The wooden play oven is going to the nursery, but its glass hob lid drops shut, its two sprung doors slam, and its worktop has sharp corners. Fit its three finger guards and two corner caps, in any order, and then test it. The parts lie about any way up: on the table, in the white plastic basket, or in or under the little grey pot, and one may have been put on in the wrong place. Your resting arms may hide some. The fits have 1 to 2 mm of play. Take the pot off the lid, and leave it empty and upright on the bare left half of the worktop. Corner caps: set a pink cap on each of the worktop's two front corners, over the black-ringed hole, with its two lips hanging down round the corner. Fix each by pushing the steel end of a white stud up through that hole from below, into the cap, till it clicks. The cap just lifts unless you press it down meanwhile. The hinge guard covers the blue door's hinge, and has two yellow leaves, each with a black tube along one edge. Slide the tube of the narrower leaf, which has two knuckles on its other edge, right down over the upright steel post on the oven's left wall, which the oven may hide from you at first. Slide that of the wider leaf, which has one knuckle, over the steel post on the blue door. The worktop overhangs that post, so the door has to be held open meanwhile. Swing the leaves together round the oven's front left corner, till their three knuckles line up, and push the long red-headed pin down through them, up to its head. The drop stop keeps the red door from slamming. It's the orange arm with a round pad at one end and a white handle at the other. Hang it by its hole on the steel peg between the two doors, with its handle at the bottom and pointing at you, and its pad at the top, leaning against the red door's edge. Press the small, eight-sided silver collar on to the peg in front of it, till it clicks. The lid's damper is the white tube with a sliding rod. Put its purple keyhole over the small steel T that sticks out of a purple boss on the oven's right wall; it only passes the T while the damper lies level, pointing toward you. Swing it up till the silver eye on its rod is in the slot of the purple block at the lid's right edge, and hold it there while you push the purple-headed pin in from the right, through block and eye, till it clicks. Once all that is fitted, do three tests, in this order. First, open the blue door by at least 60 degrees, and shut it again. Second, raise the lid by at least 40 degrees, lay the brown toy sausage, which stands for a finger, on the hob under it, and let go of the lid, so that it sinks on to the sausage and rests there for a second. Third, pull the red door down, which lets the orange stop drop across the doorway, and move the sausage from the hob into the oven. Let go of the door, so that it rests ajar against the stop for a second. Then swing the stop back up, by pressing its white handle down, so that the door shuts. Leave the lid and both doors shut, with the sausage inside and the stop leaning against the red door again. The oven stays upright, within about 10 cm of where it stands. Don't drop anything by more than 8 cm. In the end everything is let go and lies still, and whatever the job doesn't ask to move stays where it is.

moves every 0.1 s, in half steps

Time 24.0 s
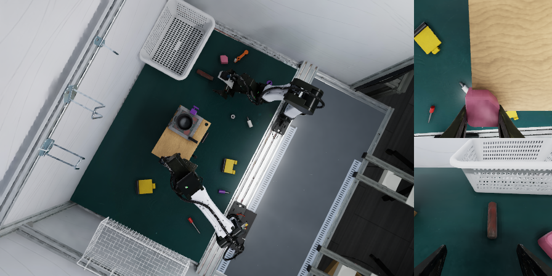C588 R513829335417547530538507592092 L472795229480597512554501584039

hold
hold
hold
L500502500500500500528
L500502500500500500528
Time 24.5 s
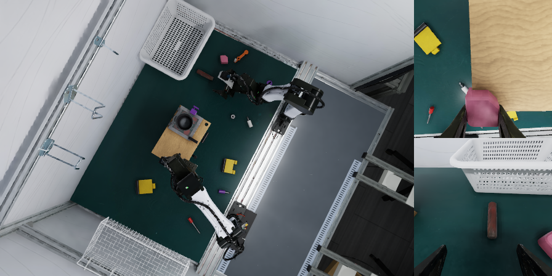C588 R513829335417547530538507592092 L472795230480597512554500584040

L500502500500500500526
L503500494
L506500491
L506500491
L518480478493500496500
L529462467489500492500
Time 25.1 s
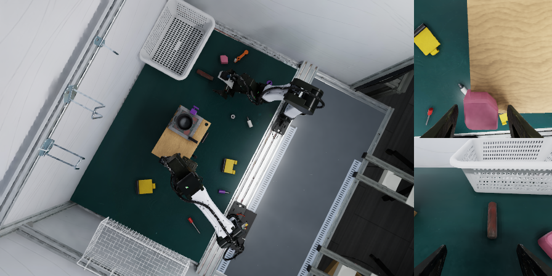C588 R513829335417547530538507592092 L473795229480597512554500584065

L524438478494500497500
L513422493503500503500
L506450497
L504480496
L504504493493498496500
